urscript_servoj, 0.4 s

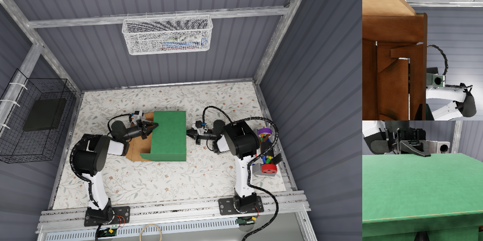R joints 12 125 42 78 -68 -6, 358 -73 78, 19 98 -4, 98 -19 0, 0. L joints -13 119 46 73 62 -90, 390 67 122, 27 -96 -1, 0 -1 100, 3. Camera -87 -37 962, 51 -2 -86, -7 -100 -1
servoj([0.2054, 2.1829, 0.7267, 1.3603, -1.1784, -0.0961]) # right
rq_move(255) # right
servoj([-0.2202, 2.0841, 0.8057, 1.2742, 1.0770, -1.5709]) # left
rq_move(248) # left

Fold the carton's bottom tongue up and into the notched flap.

servoj([0.1114, 2.1675, 0.6669, 1.3708, -1.2144, -0.1305]) # right
servoj([-0.2181, 2.0894, 0.7904, 1.2840, 1.0599, -1.5783]) # left
rq_move(255) # left
